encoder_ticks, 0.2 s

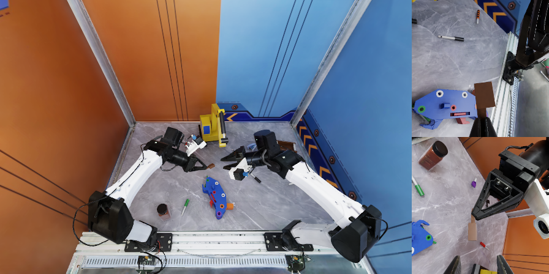R joints 31 74 67 -30 -46 -90, 236 -23 279, 11 90 -43, 53 31 79, 35. L joints -21 83 73 -54 55 16, 243 63 241, -6 -85 -52, -76 -31 58, 7. Camera -128 55 874, 65 0 -76, 0 -100 0
2397,2893,2808,1702,1521,1027,35,1807,2996,2881,1437,2677,2235,7

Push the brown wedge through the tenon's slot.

2402,2896,2798,1714,1502,1017,35,1812,2981,2881,1419,2702,2236,0
